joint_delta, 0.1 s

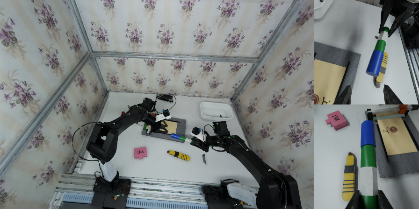R joints 11 71 42 -32 -41 -49, 242 -139 135, 23 72 -66, 95 -30 0, 24. L joints -24 101 75 -41 52 43, 298 27 171, -11 -82 -56, -97 -5 25, 46. Camera -127 58 889, 65 4 -76, 7 -100 1

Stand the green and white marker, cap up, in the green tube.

R500497526469499500490 L518456411685538300499
